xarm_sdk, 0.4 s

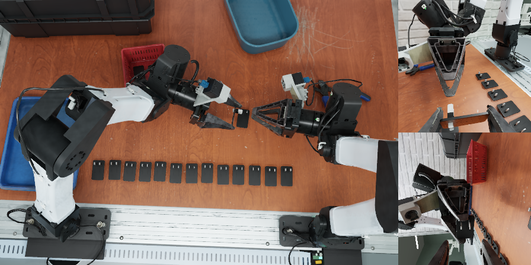R 261 -136 112, 18 98 -12, 1 -12 -99, 38. L 255 -78 109, -30 -94 -17, -95 30 0, 49. Camera 8 4 855, 26 -1 -96, 4 -100 2
right.set_servo_cartesian([261.3, -136.4, 111.6, -97.0, -1.8, -10.1])
right.set_gripper_position(345)
left.set_servo_cartesian([255.3, -77.8, 109.0, 178.9, -80.1, -106.5])
left.set_gripper_position(447)

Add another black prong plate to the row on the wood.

right.set_servo_cartesian([261.9, -127.1, 109.3, -97.1, -1.8, -10.2])
left.set_servo_cartesian([255.2, -77.8, 109.0, 179.1, -80.1, -106.7])
left.set_gripper_position(389)
